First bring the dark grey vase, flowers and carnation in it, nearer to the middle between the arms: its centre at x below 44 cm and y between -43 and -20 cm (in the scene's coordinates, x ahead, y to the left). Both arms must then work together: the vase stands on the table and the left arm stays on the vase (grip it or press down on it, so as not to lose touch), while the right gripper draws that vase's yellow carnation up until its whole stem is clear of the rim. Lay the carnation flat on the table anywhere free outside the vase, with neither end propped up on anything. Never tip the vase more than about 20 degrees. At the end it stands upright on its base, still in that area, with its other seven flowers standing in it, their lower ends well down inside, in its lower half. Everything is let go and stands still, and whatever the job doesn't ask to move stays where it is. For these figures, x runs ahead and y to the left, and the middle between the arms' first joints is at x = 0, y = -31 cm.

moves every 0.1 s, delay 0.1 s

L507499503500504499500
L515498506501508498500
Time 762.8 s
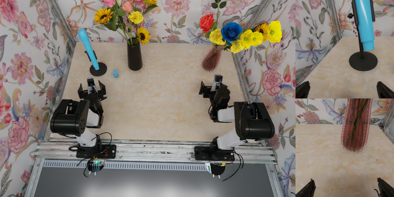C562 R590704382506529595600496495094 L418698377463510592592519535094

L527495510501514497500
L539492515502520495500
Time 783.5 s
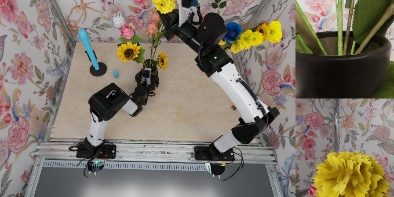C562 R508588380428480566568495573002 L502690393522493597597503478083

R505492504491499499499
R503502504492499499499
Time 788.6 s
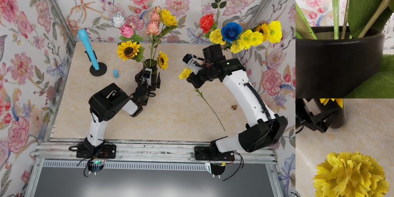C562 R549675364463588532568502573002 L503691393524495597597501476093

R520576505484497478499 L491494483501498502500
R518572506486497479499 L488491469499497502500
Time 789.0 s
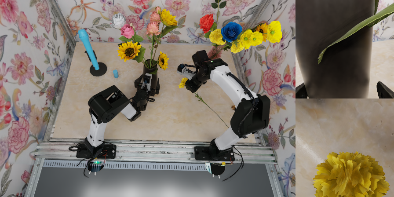C562 R553698367482597515568502573002 L503697384527504596596505473093

R509554497493497489499 L478465461498493498500
R506546495495497492499 L474470472498490499500
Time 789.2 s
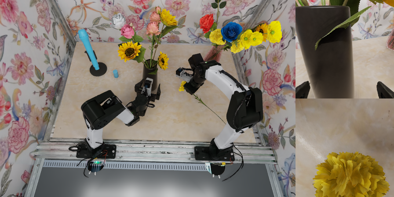C562 R555707368488599510568501573002 L504695375531507595595504469093

R503541495496496494499 L475478480498490500500
R501534495497496496499 L478487494499489501500
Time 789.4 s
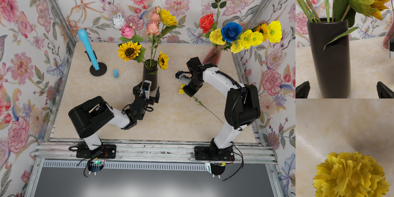C562 R557713368491599508569500573002 L502691369531509595595502469093

R500530494498496497499 L479490502501490501500
R499520492498496498499 L482487507503490500500
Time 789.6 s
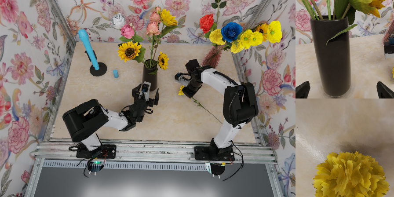C562 R557718369492599507568500573002 L501691367530513595595503470093

R499514492498496498499 L484483507505492499500
R499509491497496498499 L485480508506492498500
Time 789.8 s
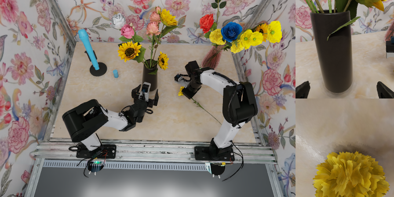C562 R557720369492599509568499573002 L500693367529515595596504471093

R500509489496496497499 L486478508507492497500
R501510487495496497540 L486477508507492497500
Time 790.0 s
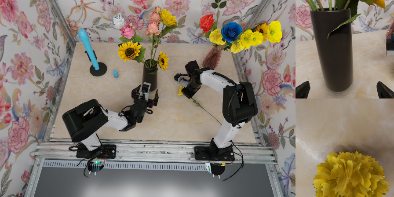C562 R556720370492599510568499573002 L500694367528515595596504471093

R501510487495496497540 L486477508507492497500
R501510487495496497526 L486477508507493497500
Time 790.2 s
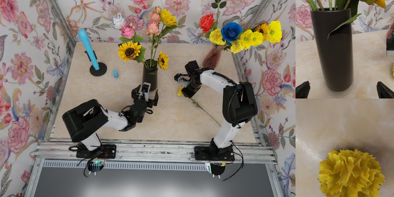C562 R556720370492599510568498573028 L500694367528515595596504471093

R501509487495496497500 L487477508507493497500
R501510487495496497500 L487477508507493497500
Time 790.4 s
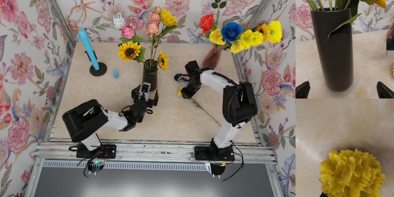C562 R556720370492599510568498573041 L500694367528515595596504471093

R502509488495497497500 L487477508507493497500
R503498488495498498500 L487477508507493497500
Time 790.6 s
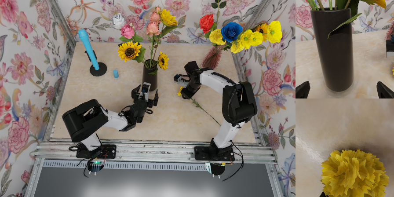C562 R556721369492599509567498574041 L500694367528515595596504471093

R504489487496498498500 L487477508507493497500
R506474487496498498500 L489478507507494497500
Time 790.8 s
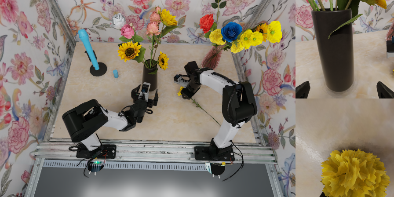C562 R556721369492599509567499574041 L500693367527515595596504472093

R507459488497498498500 L491481506506495497500
R507446490 L493487505504496498500
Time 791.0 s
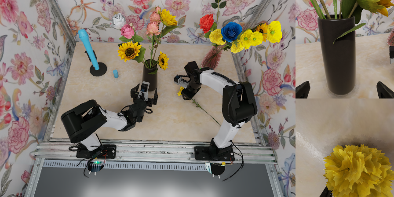C562 R557719368493600506567500574041 L499690367525512596597504474093

R508444488 L496492504503497499500
R509456485497498499500 L496492504502498499500
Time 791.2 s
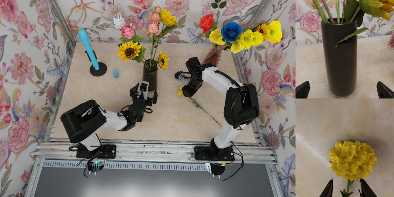C562 R556710369493599509567498575041 L498690368524511596597503475093

R510467483496498498500 L497493503
R509481484495499498500 L497494503
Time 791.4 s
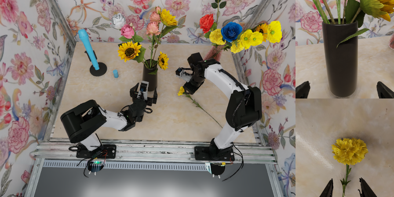C562 R557704368492599510566498575041 L498689368524511597597503476093

R507488486496499498500 L497494503
R506491489497499499500 L497495503
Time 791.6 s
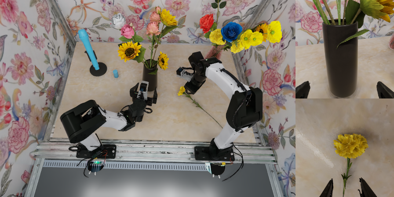C562 R557702367493599507566499575041 L498689368524510597597503476093

R505491492 L497495503
R504491494 L498495503
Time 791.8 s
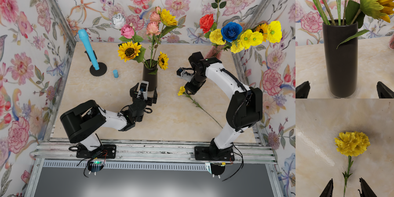C562 R558702366493600506566500575041 L498689368524510597597503476093

R504491494 L497495503
R504491495 L497495503
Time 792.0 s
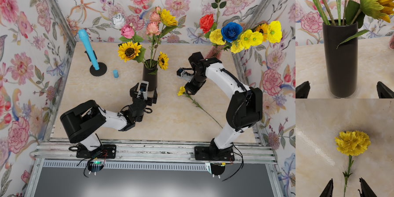C562 R558702366494600506566500575041 L498689368524510597597503476093

R504491495 L497495503
R504491495 L497495503
R504491495 L498495503
R504491495 L497496503
R504491495 L498495503
R503491496 L498496503
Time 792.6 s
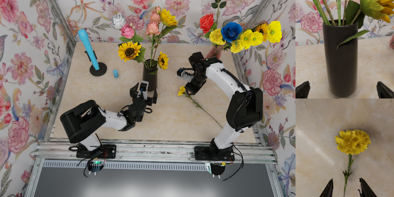C562 R558702365494600505566500575041 L498689368524510597597503476093

R501493497 L498495503
R500497498 L497495503
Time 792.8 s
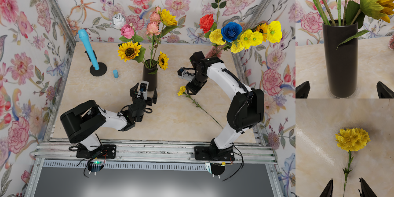C562 R559700365494600506566500575041 L498689368524510597597503476093

L497496503
L497496503
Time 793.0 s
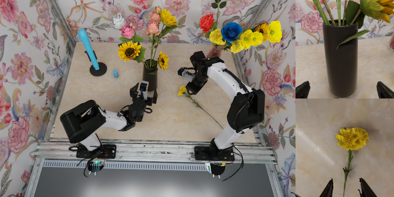C562 R559700365494600506566500576041 L498689368524510597597503476093

L498496503
L498496503
L497496503
L498496503
L498496503
L497496503
L498496503
L498496503
L497496503
L498496503
L498496503
L498496503
L498496503
L497496503
L498496503
L498496503
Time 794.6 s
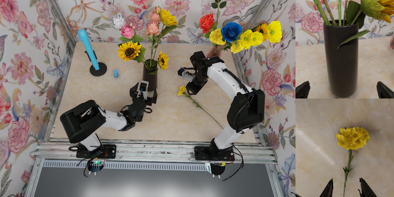C562 R559700365494600505565500576041 L498689368524510597597503476093

L499496502
L499496502
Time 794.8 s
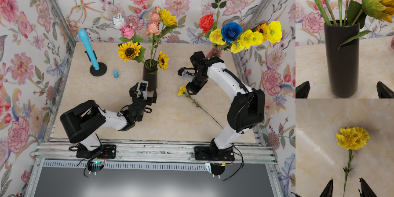C562 R559700365494600505565500576041 L497689368523510597597503476093

done
